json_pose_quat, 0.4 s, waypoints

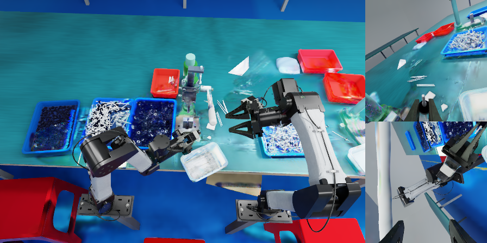R 204 -135 301, -1 93 -36, -34 -34 -87, 56. L 268 -42 108, 59 -80 -6, -76 -53 -39, 13. Camera -165 14 904, 52 1 -85, 3 -100 1
{"right": {"position": [0.204, -0.135, 0.301], "rotation": [0.556, -0.812, 0.141, 0.104], "gripper": 0.056}, "left": {"position": [0.268, -0.042, 0.108], "rotation": [0.183, 0.570, -0.450, 0.662], "gripper": 0.013}}

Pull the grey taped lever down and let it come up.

{"right": {"position": [0.196, -0.107, 0.370], "rotation": [0.582, -0.773, 0.206, 0.144]}, "left": {"position": [0.302, 0.000, 0.098], "rotation": [0.129, 0.757, -0.183, 0.614], "gripper": 0.010}}
